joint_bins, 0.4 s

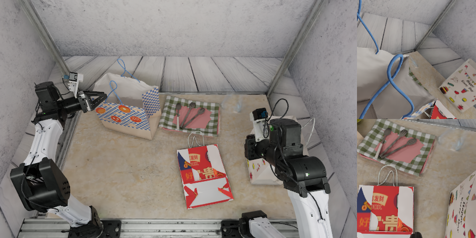R joints 9 57 86 -72 -2 -2, 234 -263 361, 72 15 -68, 21 -98 0, 0. L joints 17 96 81 -10 75 -10, 435 276 340, 51 -85 -11, -68 -48 55, 46. Camera -102 -17 959, 57 -1 -82, 0 -100 1

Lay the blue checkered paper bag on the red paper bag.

128 128 128 128 128 128 0 133 139 124 176 133 99 129
